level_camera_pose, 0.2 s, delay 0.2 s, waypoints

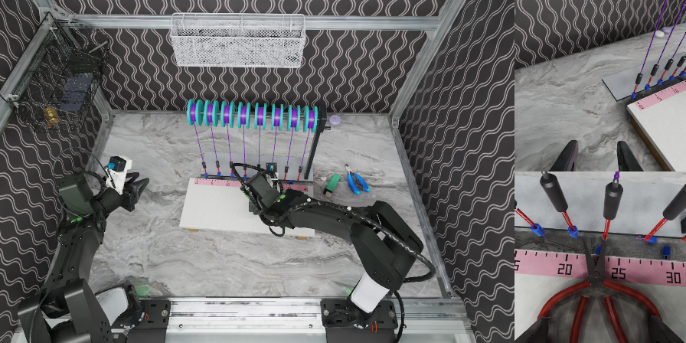R 46 835 454, -1 77 63, 100 1 0, 78. L -320 739 460, 45 37 81, 87 0 -49, 32. Camera 921, 1 83 55, 100 -1 0
R511709363499577563600501500078 L420685365545537581587500451032

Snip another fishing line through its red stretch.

R503710364500580561600499501078 L420685365545537581587501451032
